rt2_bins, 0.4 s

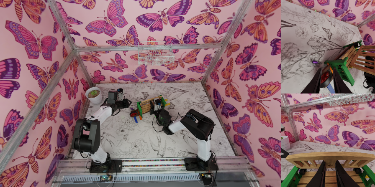R 401 -15 154, 95 32 4, 32 -95 -1, 24. L 412 166 129, 56 -56 -61, -26 -82 51, 29. Camera -125 71 887, 64 0 -77, -2 -100 -2

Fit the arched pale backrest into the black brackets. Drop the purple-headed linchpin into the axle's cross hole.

0 128 128 128 128 128 128 255 137 126 114 146 201 201 173
